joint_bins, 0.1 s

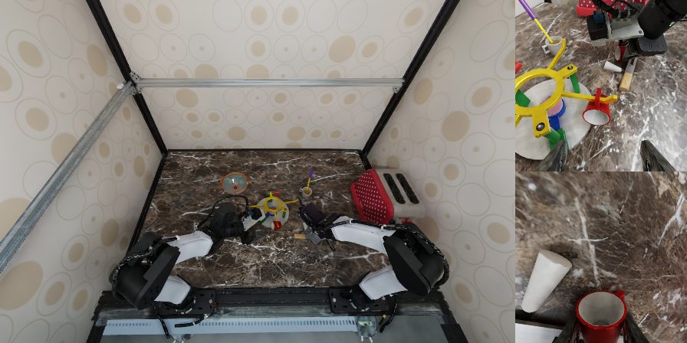R joints 35 86 39 -29 27 0, 259 -213 28, 42 -24 -87, 44 -79 43, 37. L joints -32 82 25 25 36 20, 240 34 103, 27 -86 -43, -96 -30 0, 62. Camera -120 66 885, 63 -2 -77, -2 -100 1

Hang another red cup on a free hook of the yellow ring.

128 126 129 127 128 127 84 128 127 127 128 126 127 173
